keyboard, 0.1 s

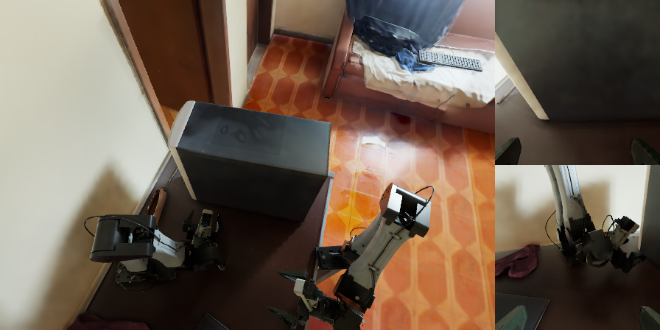R 81 786 83, -93 8 35, 36 13 93, 92. L -149 918 345, 5 20 98, 97 22 -10, 92. Camera 983, 0 85 52, 100 0 0

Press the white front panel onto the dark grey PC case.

-
